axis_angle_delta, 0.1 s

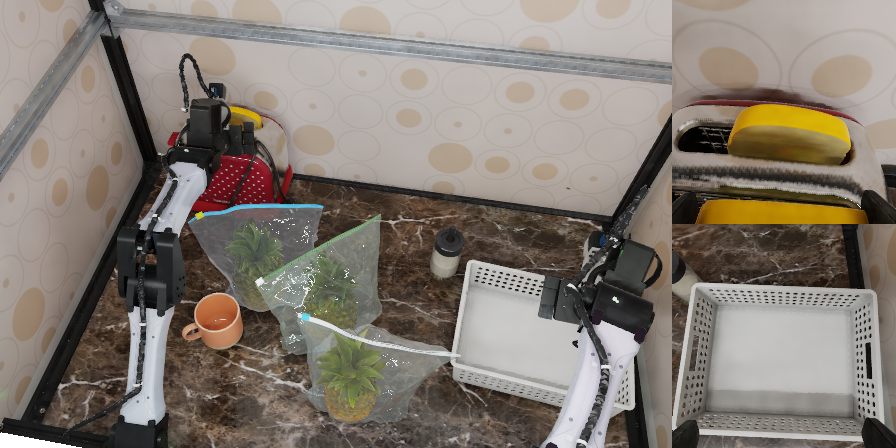R 312 -385 280, 56 -3 -83, -5 -100 0, 93. L 676 326 220, 88 6 -48, 7 -100 1, 93. Camera -286 -74 1168, 61 10 -79, 17 -99 1

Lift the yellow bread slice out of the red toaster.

right position: 0.0 0.0 0.0; rotation: 0.14 -0.64 -0.76 0.1; gripper: 9.3
left position: 0.2 0.0 1.7; rotation: 0.17 -0.99 0.00 2.4
